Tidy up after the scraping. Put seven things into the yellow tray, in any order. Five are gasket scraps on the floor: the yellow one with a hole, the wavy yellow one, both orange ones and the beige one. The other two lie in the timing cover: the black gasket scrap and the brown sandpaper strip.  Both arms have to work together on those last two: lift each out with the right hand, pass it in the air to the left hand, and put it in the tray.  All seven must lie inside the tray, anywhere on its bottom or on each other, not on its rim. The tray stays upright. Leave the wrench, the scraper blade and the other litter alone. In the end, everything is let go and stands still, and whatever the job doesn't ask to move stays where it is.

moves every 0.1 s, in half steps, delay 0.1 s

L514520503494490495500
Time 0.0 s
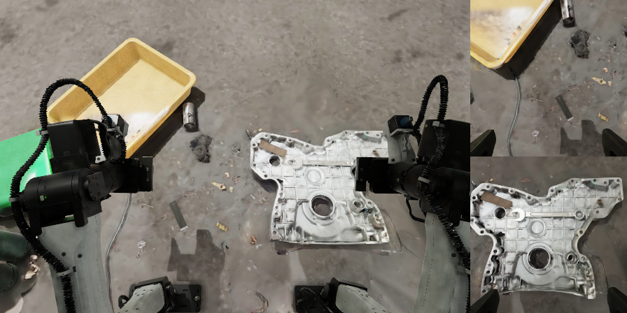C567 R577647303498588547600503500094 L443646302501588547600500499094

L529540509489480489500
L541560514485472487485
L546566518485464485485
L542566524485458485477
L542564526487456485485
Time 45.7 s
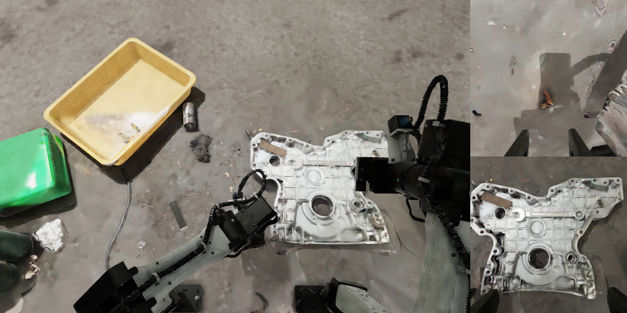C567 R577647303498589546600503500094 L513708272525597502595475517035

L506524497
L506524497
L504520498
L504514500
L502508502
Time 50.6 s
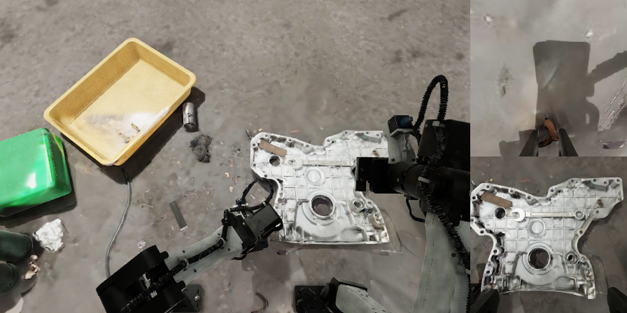C567 R577647303498589546600503500094 L514719271519598502596481519018

L500426498
L483460486
L476478482493502507490
L481478486495502506490
L483478486495502506490
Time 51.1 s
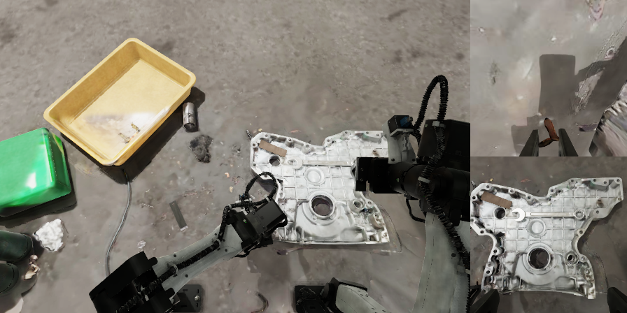C567 R577647303498589546600503500094 L517712273522597504596478519018

L487478489
L491482493
L493490493
L495498493
L496500496
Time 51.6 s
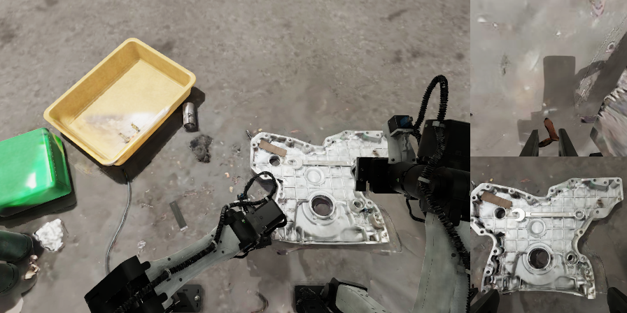C567 R577647303498589546600503500094 L515709271520598503596480519018

hold
hold
L504500502
L504500502
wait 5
L484488517502498500490
L467476533504496502490
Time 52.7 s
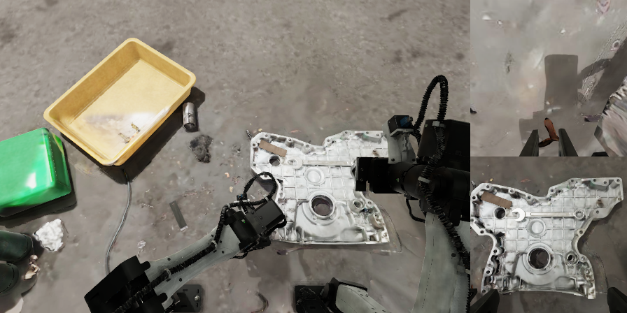C567 R577647303498589546600503500094 L515709271519598502596481518018

L447466545506496505490
L435460548505496507490
L428462543503498508490
L426464543503500512490
L424464543503500514490
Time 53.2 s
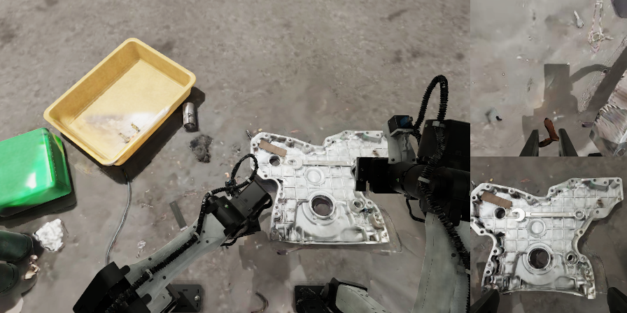C567 R577647303498589546600503500094 L507702281520598507595479521018

L424464541503500514490
L422464541503500514490
L420464539503500514490
L420464541503500514490
L422466539503500514490
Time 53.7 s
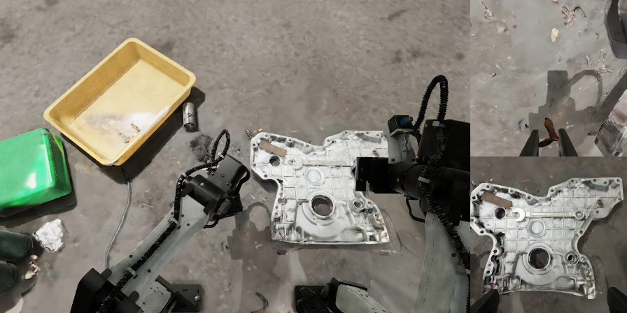C567 R577647303498589546600503500094 L495694292516598511595482524018

L422470541503500514490
L422474541503500514490
L420482543501500514490
L422488543498500516490
L421496545496500516490
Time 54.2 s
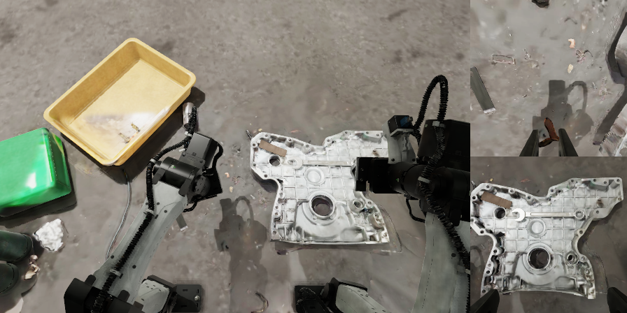C567 R577647303498589546600503500094 L481685302513598518595483526018

L423500547496500516490
L421504547497500514490
L423506549499500514490
L423510549497500512490
L423512551497500512490
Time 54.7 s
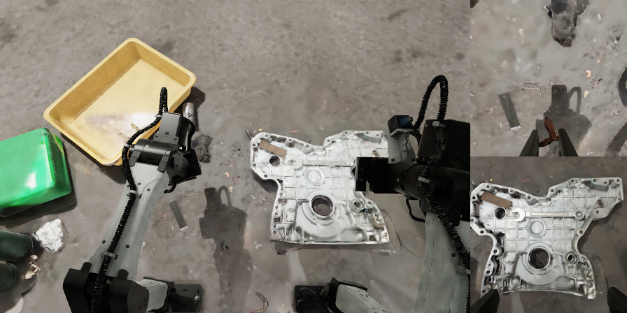C567 R577647303498589546600503500094 L468682313507597522595487527018

L423514553499500512490
L423516553499500512490
L425516553499498510490
L422518557499498510490
L422518557501498510490
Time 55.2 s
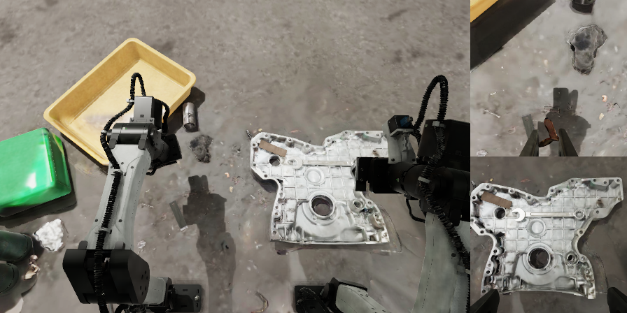C567 R577647303498589546600503500094 L454681324503597524595490529018

L422518559501498510490
L422518561503498510490
L421518565505498511490
L421520565505496511490
L421520569505496511490
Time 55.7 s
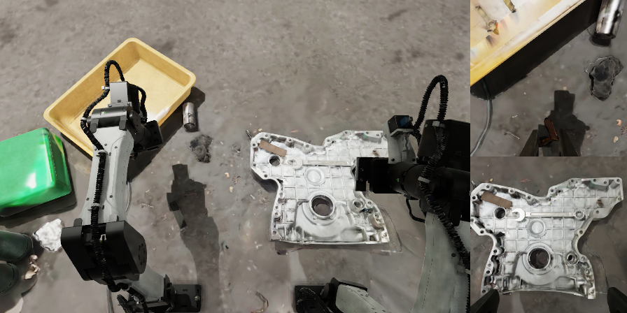C567 R577647303498589546600503500094 L440681334499597526595493531018

L419522571505496509490
L419526569505496509490
L417532566505496509490
L419536565505496509490
L421542567505496509490
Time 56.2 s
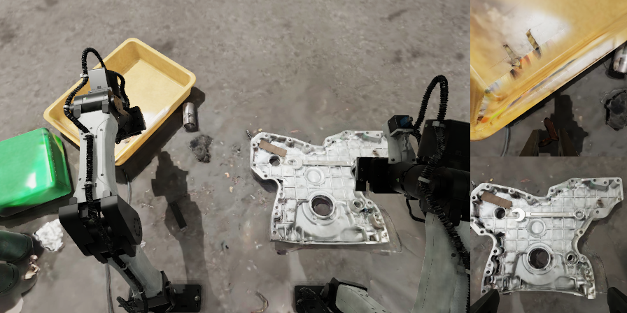C567 R577647303498589546600503500094 L427682346494595530594495533018

L421548567505494509490
L421556565505494509490
L422562561507494509490
L424572557507494509490
L426576557507494509490
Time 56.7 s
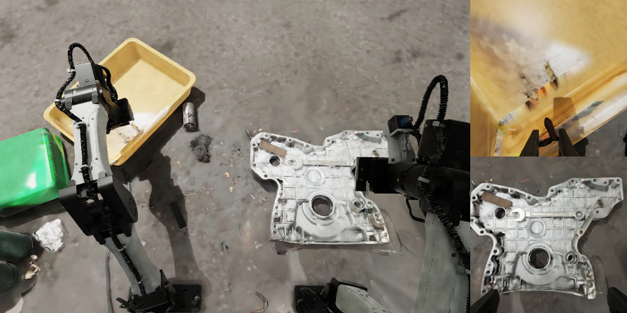C567 R577647303498589546600503500094 L415689356491594533594497535018

L432582558507496509490
L439584552507496509490
L452568540505496507490
L459562532503496506490
L463558529504496504490
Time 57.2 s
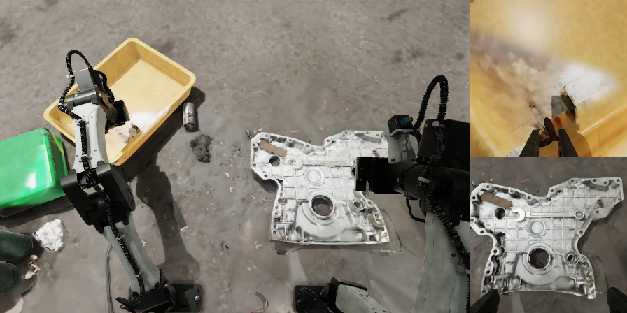C567 R577647303498589546600503500094 L407700363489593534593498536018

L463558527504498504490
L466562521
L468554517
L474548516
L477548514
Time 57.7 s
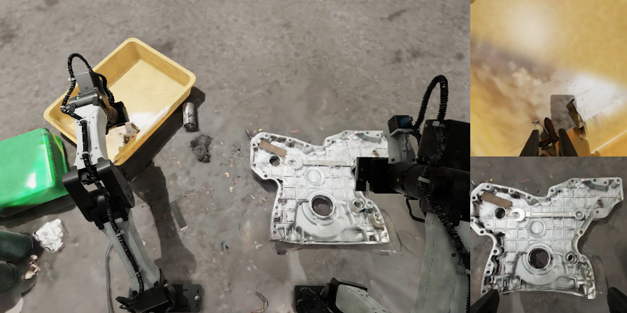C567 R577647303498589546600503500094 L404705366488593536593499536018

L479554512
L479558510
L479562506
L480560504
L482556502498496500515
